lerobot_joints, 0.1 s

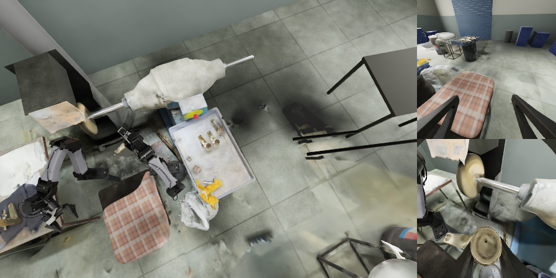R joints 36 33 51 -46 -11 -5, 159 -86 183, 57 68 -47, 76 -65 -2, 38. L joints 161 55 46 -17 -57 -24, -303 200 188, -73 -64 -23, -66 75 1, 92. Camera -254 -538 1336, 30 -3 -95, -7 -100 1
{"right_j1.pos": 36.0, "right_j2.pos": 32.9, "right_j3.pos": 50.9, "right_j4.pos": -46.2, "right_j5.pos": -11.4, "right_j6.pos": -5.2, "right_grip.pos": 41, "left_j1.pos": 160.6, "left_j2.pos": 54.9, "left_j3.pos": 46.4, "left_j4.pos": -17.4, "left_j5.pos": -57.2, "left_j6.pos": -23.6, "left_grip.pos": 100}

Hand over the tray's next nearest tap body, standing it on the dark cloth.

{"right_j1.pos": 41.2, "right_j2.pos": 33.0, "right_j3.pos": 53.9, "right_j4.pos": -40.2, "right_j5.pos": -8.5, "right_j6.pos": -4.1, "right_grip.pos": 0, "left_j1.pos": 161.4, "left_j2.pos": 54.6, "left_j3.pos": 47.5, "left_j4.pos": -20.7, "left_j5.pos": -60.7, "left_j6.pos": -24.6, "left_grip.pos": 100}
